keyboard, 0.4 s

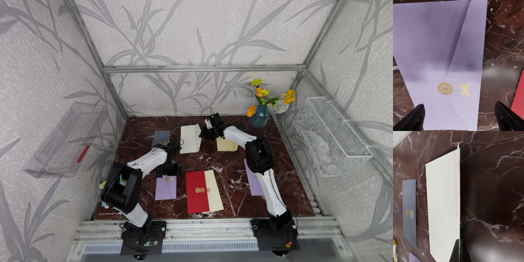R 23 834 637, -60 72 34, 78 63 5, 1. L -148 841 368, -2 100 -1, 100 2 6, 84. Camera 886, 0 78 63, 100 0 0

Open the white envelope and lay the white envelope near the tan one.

R> f1 w1 x1 L> r1
